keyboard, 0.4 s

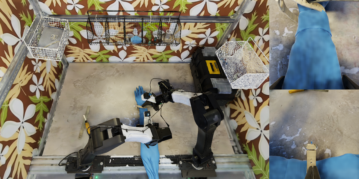R 67 877 443, -84 54 -10, -11 1 99, 0. L 81 912 328, -9 73 68, 99 2 11, 83. Camera 943, 1 84 54, 100 -1 0

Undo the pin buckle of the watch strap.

R> a2 f1 s1 z28 L> x40
